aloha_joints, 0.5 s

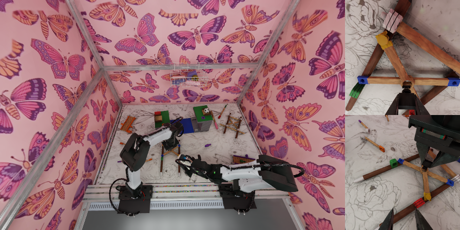R joints 73 78 24 21 15 5, 145 24 83, 48 70 -53, 85 -53 7, 28. L joints -40 107 75 -59 -1 -70, 256 90 55, 0 1 -100, 49 -87 -1, 19. Camera -121 73 886, 64 0 -77, -2 -100 -1
[-0.706, 1.861, 1.317, -1.037, -0.015, -1.219, 0.21, 1.283, 1.355, 0.415, 0.366, 0.268, 0.079, 0.31]

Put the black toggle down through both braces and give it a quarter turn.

[-0.704, 1.884, 1.269, -0.967, -0.015, -1.216, 0.00, 1.283, 1.355, 0.415, 0.361, 0.268, 0.079, 0.32]
